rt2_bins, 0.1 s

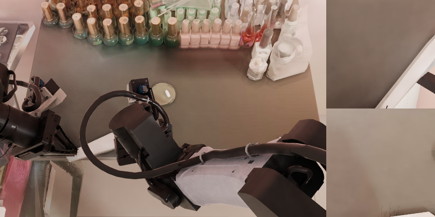R 325 52 24, 68 30 -66, 27 -95 -15, 7. L 280 169 15, -5 -67 -74, -1 -74 67, 2. Camera 3 3 703, 47 -1 -88, 1 -100 2

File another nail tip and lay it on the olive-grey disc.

0 128 138 134 132 126 129 255 128 128 128 128 128 128 247
